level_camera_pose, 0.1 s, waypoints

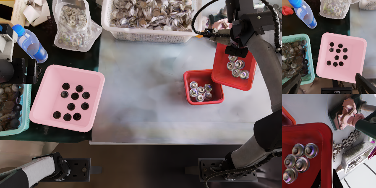R 336 635 410, 39 85 35, 27 -47 84, 16. L -344 551 270, -1 90 44, 100 1 -2, 93. Camera 863, 0 94 34, 100 1 0
R584659352539585535527453584016 L414638317499590544600501498093

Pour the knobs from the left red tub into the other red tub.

R581657352561563548513432572000
